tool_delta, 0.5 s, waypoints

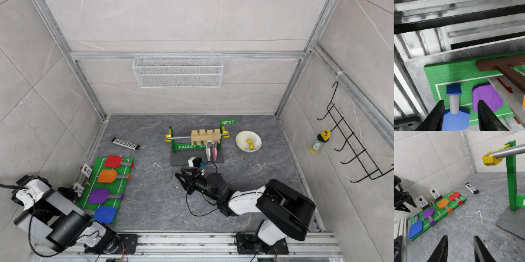R -72 725 367, -84 10 54, 53 37 76, 32. L -534 814 264, 2 99 14, 15 -14 98, 42. Camera 890, 0 77 64, 100 0 0

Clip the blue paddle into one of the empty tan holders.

R500500500500500500499 L489490501504495499501
